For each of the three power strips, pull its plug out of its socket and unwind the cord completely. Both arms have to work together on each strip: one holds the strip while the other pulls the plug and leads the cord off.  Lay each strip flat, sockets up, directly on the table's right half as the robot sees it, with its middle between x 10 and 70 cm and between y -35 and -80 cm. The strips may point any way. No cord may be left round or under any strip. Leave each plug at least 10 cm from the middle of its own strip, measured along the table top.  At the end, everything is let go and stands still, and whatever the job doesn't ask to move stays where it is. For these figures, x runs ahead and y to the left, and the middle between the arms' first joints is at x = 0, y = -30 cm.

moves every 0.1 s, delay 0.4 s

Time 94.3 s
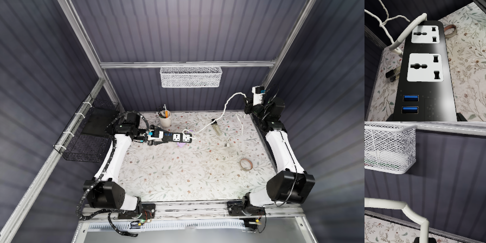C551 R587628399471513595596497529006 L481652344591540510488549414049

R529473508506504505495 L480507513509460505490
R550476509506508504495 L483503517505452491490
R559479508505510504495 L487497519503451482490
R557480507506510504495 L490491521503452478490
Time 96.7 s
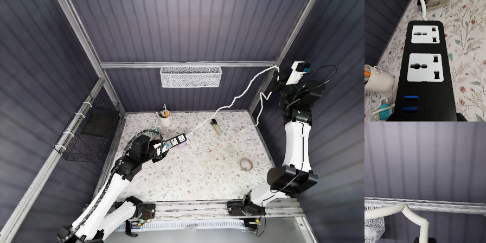C551 R610590398484482597599502516006 L477662340553556564541549423049

L501497500
L501497500
L501497500
L501497500
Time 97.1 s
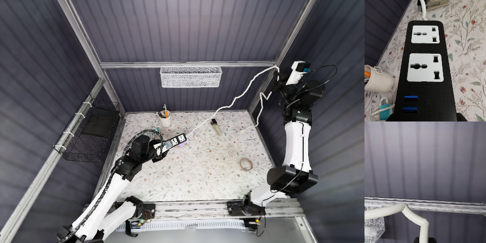C551 R610590398484482597599502516006 L477662340553556564541549423049

L501497500
L500498500
L500498500
hold
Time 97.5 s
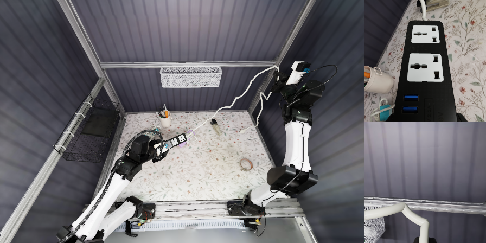C551 R610590398484482597599502516006 L477662340554555563541549423049

hold
hold
hold
hold
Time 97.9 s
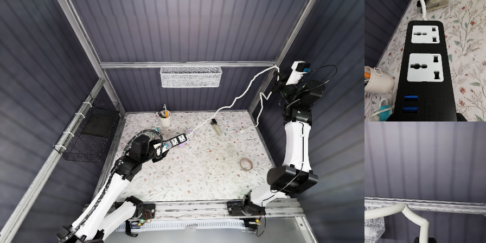C551 R610590398484482597599502516006 L477662340554555563541549423049

hold
hold
hold
hold
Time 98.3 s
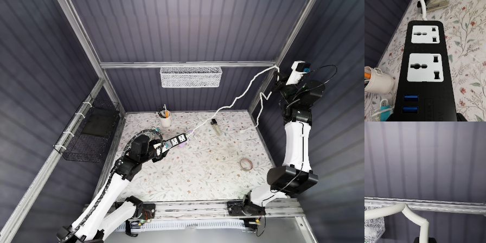C551 R610590398484482597599502516006 L477662340554555564541549423049

hold
hold
hold
hold
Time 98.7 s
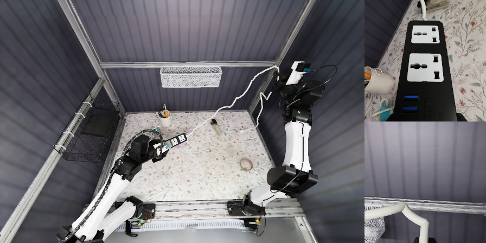C551 R610590398484482597599502516006 L477662340554555564541549423049

hold
hold
hold
hold
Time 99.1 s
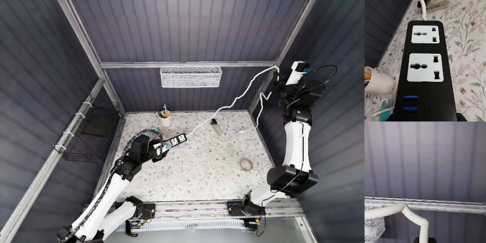C551 R610590398484483597599502516006 L477662340554555564541549423049

hold
hold
hold
hold
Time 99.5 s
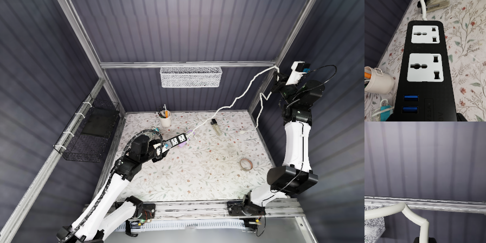C551 R610590398484483597599502516006 L477662340554555564541549423049

hold
hold
hold
hold
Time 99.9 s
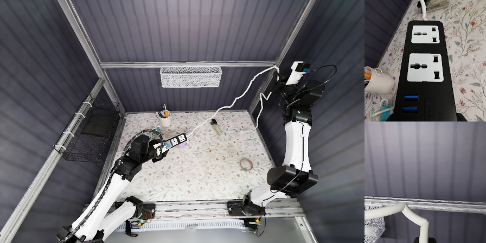C551 R610590398484483597599502516006 L477662340554555564541549423049

hold
hold
hold
hold
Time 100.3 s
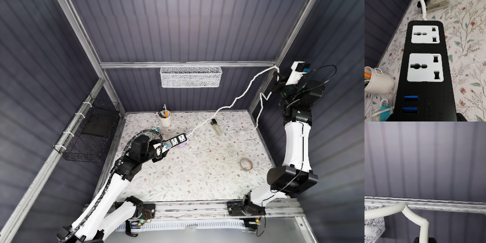C551 R610590398484483597599502516006 L477662340554555564541549423049

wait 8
R499507497498500500495 L512509493498501498490
R499514494496500499495 L523518486495503495490
R497522488494499499495 L537531478491505492490
R496522482494499498495 L544542473488505490490
R495521476494499497495 L550548471485505488490
R495521474494499496495 L553549470484504486490
R495525475493499496495 L556547471484503485490
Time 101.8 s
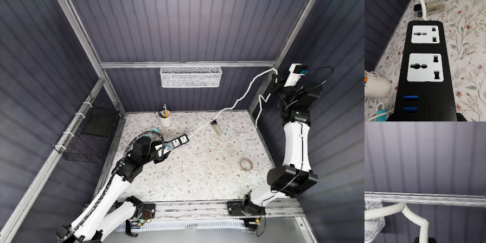C551 R610596399484487598599504516006 L482663337557554561539547421049

R495530478492499496495 L558547472484503484490
R495534480491499497495 L558546473485503484490
R496535480491499497495 L558544473485503483490
R496535480491498497495 L555543475487502483490
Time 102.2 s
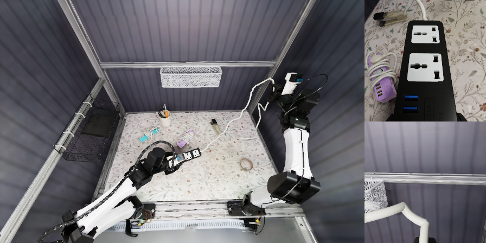C551 R609605393484495599599504516006 L498678325569556546533531411049

R496533479491498496495 L552543477488502482490
R495532479490498495495 L538546484491500484490
R495533479490498494495 L527548490494499486490
R495531483489497491495 L515539496498499489490
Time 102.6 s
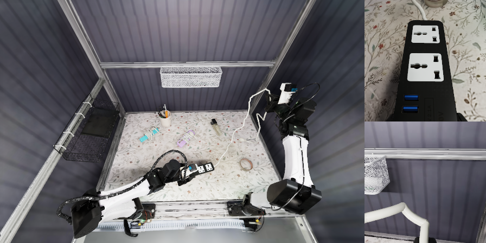C551 R608617388483506598599504517006 L516696313578555529528512405049

R497529486487496488495 L510529498500499490490
R498525491486494483495 L507515499502499491490
R499522494485493480495 L505510498502499492490
R502523500484493476495 L501508497501500495490
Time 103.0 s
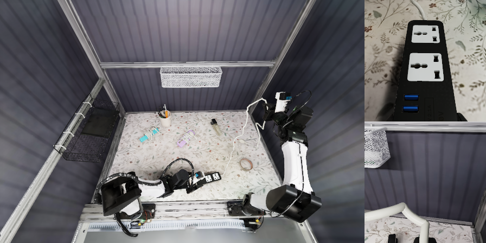C551 R607628382482517597598502517006 L526716308582552522526499404049

R505531505482493474495 L498511496
R509544511478492471495 L496511496
R510551516476491469495 L495512495
R513555520474490467495 L494511495
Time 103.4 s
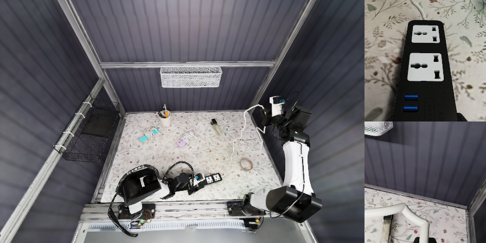C551 R607635380482532593597489523006 L529722308586546523527498404049

R515557520474490466495 L493511495
R517556520474490465495 L493512494498500502490
R518555519475490465495 L493513494498500503490
R518554516477491468495 L493512495498500503490
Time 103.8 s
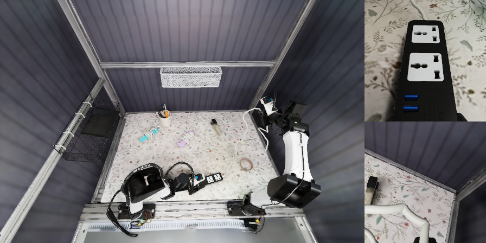C551 R609646385487553584589469534006 L530722309587543523527498404049

R518554514479492470495 L496507496
R514557508484494478495 L497506497
R511558505489496484495 L497506497
R507560502494498491495 L498506498
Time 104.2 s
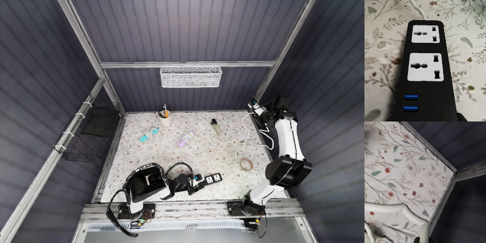C551 R613663394500574567572453552006 L529724308587543523527498404049

R505562503497498494495 L497506499
R502556507500499496495 L497506499
R501550510503499498495 L497506499
R501540511504499498514 L497505499
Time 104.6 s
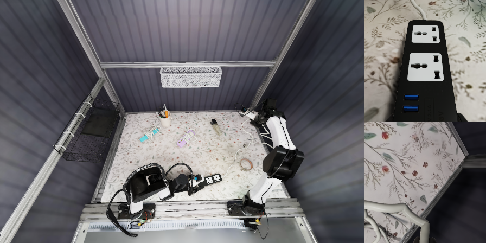C551 R616681396512583555558449564006 L529724308587543523527498404049

R500536510503499499510 L498505499
R500527509502499499507 L498505499
R500522508 L498505499
R499522505500499500514 L498505499
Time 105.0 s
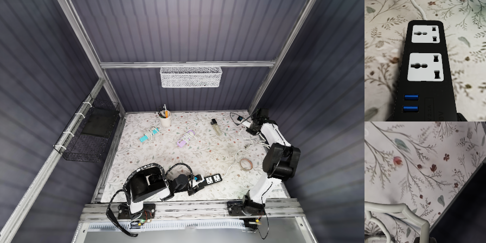C551 R617699394515584552556449566007 L529724308587543523527498404049

R498524502498499500514 L498505499
R497527500498499500508 L498505499
R497528500 L498505499
R497528500 L498505499
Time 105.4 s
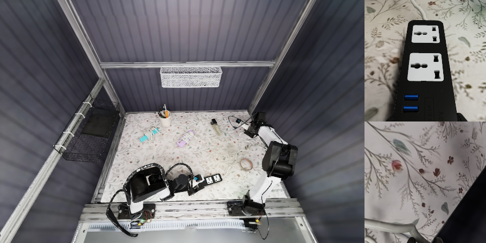C551 R617705396516582555555446564019 L529724308587543523527498404049

R498527500497499501500 L498505499
R497525500497499501500 L498504499
R497524498497499501500 L498505499
R497521497496499501500 L498504500
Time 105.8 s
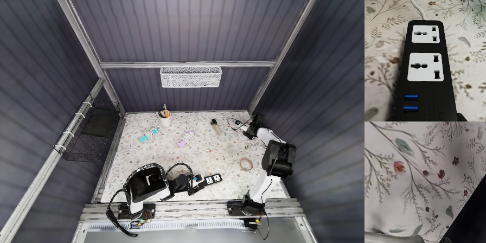C551 R617710396516581556555446563029 L529724308587543523527498404049

R497518497496499501500 L498504500
R497516497496499501500 L498503500
R497515497496499501500 L499503500
R497515496496499501500 L499503500
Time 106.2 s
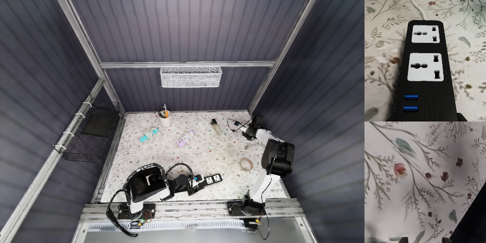C551 R617713397516581557555445563029 L529724308587543523527498404049

R497515496496499501500 L499503500
R497514496496499501500 L499503500
R497510496497499501500 L499503500
R497506497 L499503500
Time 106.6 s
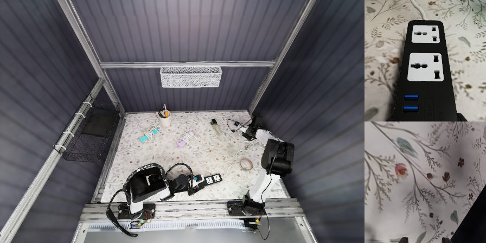C551 R617714397516581557555445563029 L529724308587543523527498404049

R497503498 L499502500
R498501499 L499502500
L499502500
L499502499
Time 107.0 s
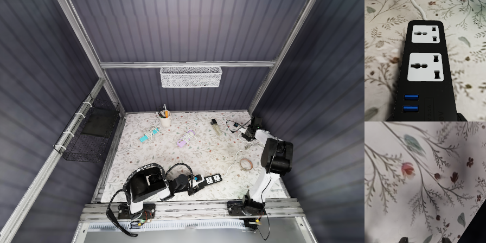C551 R617717397515582555555447565029 L529724308587543523527498404049

L499502499
L499502499499500501520
L499502499499500501520
L500499500500500499514
L503492504502499496500
L503492504502499497500
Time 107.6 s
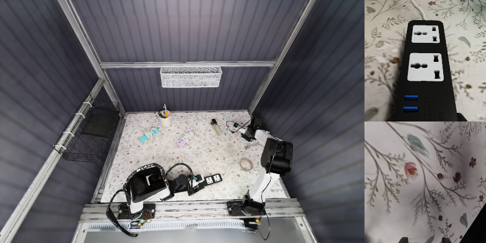C551 R617717397515583554555447565029 L529725308587544523527498404051

L503493503502499497500
R498484493 L493482499502499497500
R496470485 L483471497502499497500
R491448475501501503500 L472454494502499497500
R488427468504502505500 L471437495503499495500
R480416464507504513493 L476423503504499493513
